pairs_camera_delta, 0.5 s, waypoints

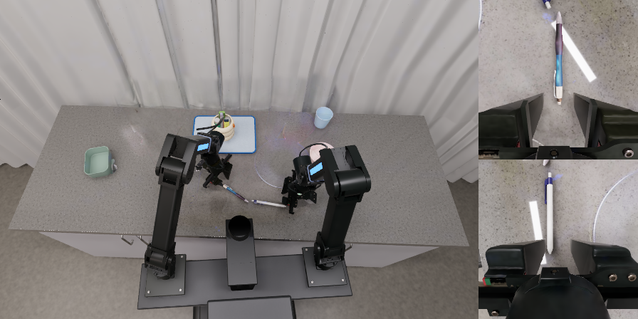R 171 148 1123, -34 40 85, 18 -86 48, 34. L -60 90 1164, 28 63 73, -58 71 -39, 36. Camera 1116, 0 -49 -87

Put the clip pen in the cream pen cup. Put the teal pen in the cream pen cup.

R: position x=+2 y=+38 z=+35 rotation rx=-0.2 ry=+0.0 rz=-0.2 grip=-4 | L: position x=+0 y=+20 z=+36 rotation rx=+0.0 ry=-0.1 rz=-0.4 grip=-5
